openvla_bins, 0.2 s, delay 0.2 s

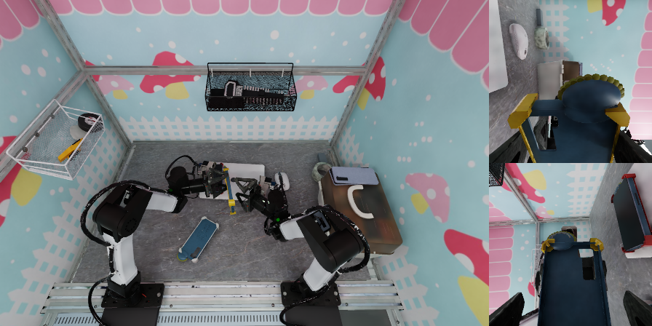R -25 97 846, -77 -46 43, 2 67 74, 99. L -73 74 869, 98 -13 13, 1 -64 -77, 80. Camera 896, 1 -63 -78

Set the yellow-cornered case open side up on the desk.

127 128 128 128 128 128 255 128 128 127 129 128 128 186
